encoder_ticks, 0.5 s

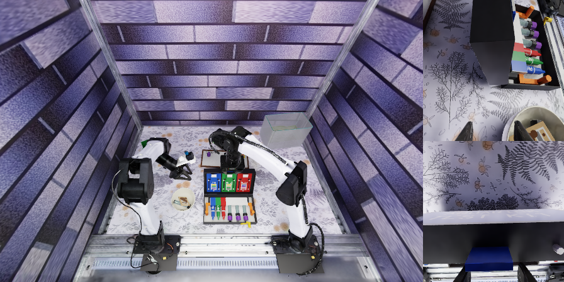R joints 46 119 121 -94 -1 48, 264 -25 179, -3 -1 -100, -3 -100 1, 43. L joints -1 106 75 -78 49 92, 275 176 125, -21 -74 -64, -96 2 29, 39. Camera -143 68 886, 65 0 -76, 0 -100 0
2577,3401,3429,980,2036,2594,43,2041,3253,2906,1159,2609,3089,39

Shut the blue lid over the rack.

2568,3425,3462,997,2061,2572,42,2041,3253,2906,1159,2609,3089,40
